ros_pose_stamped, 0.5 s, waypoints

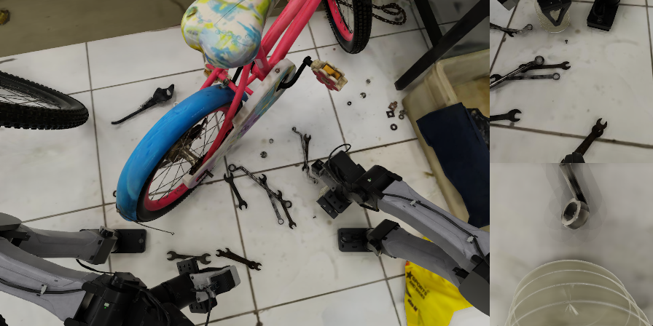R 132 -278 48, 0 1 -100, 67 -74 0, 91. L -47 38 243, 26 -73 -63, -94 -33 -1, 0. Camera 51 1 874, 21 -1 -98, 0 -100 1
right_pose: {position: {x: 0.1316, y: -0.2781, z: 0.0478}, orientation: {x: -0.934, y: -0.357, z: -0.003, w: 0.003}}
right_gripper: {position: 0.0910}
left_pose: {position: {x: -0.0474, y: 0.0381, z: 0.2433}, orientation: {x: 0.737, y: -0.524, z: 0.352, w: 0.243}}
left_gripper: {position: 0.0000}

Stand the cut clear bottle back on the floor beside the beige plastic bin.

right_pose: {position: {x: 0.1287, y: -0.2835, z: 0.0447}, orientation: {x: -0.936, y: -0.352, z: 0.000, w: -0.001}}
right_gripper: {position: 0.0853}
left_pose: {position: {x: -0.0477, y: 0.0381, z: 0.2431}, orientation: {x: 0.737, y: -0.524, z: 0.352, w: 0.243}}
